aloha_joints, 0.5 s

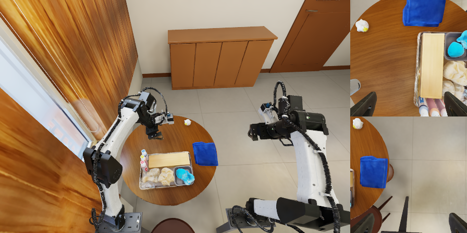R joints -12 77 97 -84 -7 -12, 272 -351 311, 46 2 -89, 3 -100 -1, 94. L joints -21 111 117 -80 22 62, 364 103 233, 9 -44 -89, -99 -9 -6, 87. Camera -100 26 871, 66 0 -75, -3 -100 -3
[-0.364, 1.945, 2.035, -1.397, 0.386, 1.077, 0.92, -0.218, 1.335, 1.698, -1.471, -0.119, -0.216, 1.00]

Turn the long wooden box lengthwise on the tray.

[-0.367, 1.976, 2.053, -1.426, 0.433, 1.081, 0.92, -0.218, 1.335, 1.698, -1.471, -0.119, -0.216, 1.00]
